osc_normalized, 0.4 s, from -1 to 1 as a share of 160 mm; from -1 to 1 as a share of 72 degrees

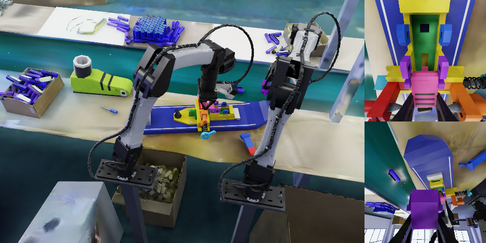R 358 -227 183, 6 48 -88, -99 11 -1, 34. L 303 -11 90, -1 6 -100, -97 -24 -1, 33. Camera -579 -89 970, 66 12 -74, 19 -98 0

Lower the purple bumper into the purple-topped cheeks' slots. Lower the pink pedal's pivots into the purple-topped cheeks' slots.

[0.000, 0.000, 0.000, 0.000, 0.000, 0.000, 1.00, 0.000, 0.000, -0.051, 0.000, 0.000, 0.000, 1.00]
